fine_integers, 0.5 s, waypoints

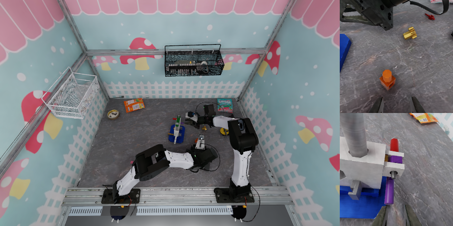R 452 -79 63, 25 84 -48, 96 -16 22, 23. L 277 -147 52, 83 -20 -51, -21 -98 5, 33. Camera -125 46 876, 63 -1 -78, -1 -100 0
45197,-7950,6311,-16848,-16249,-12051,2265,27720,-14662,5214,26022,-2322,14627,3278

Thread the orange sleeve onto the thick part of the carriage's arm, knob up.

45197,-7949,6312,-16848,-16249,-12051,2295,28259,-13663,5732,26249,-2406,15186,3322
